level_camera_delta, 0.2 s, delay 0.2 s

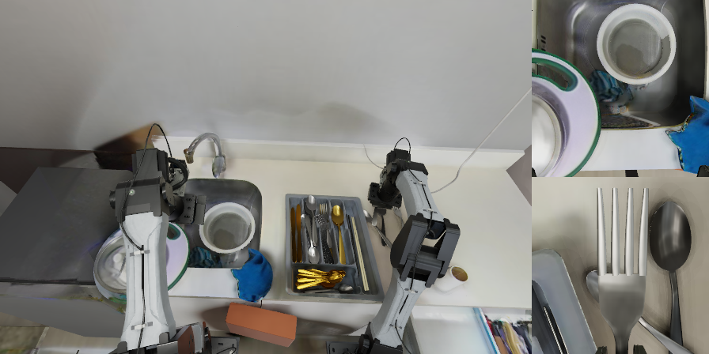R 417 775 506, 6 98 18, 95 0 -31, 17. L -193 584 350, 2 90 43, 100 -1 -3, 92. Camera 877, 2 78 63, 100 -3 0

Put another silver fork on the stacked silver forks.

R447477492506489499483 L500500500500500500500
